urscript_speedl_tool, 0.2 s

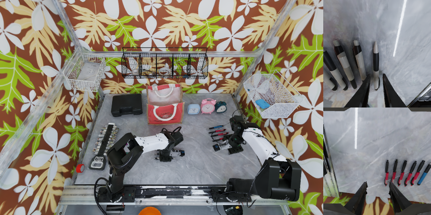R 387 803 324, 0 100 0, -22 0 97, 49. L 17 881 301, -3 100 -2, 0 -2 -100, 22. Camera 901, 0 78 62, 100 0 0

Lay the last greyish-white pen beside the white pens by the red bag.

speedl(in_tool([0.000, 0.000, 0.000, 0.00, 0.00, 0.00]), a=5) # right
rq_move(119) # right
speedl(in_tool([-0.047, 0.033, -0.105, 0.01, 0.01, 0.00]), a=5) # left
rq_move(185) # left
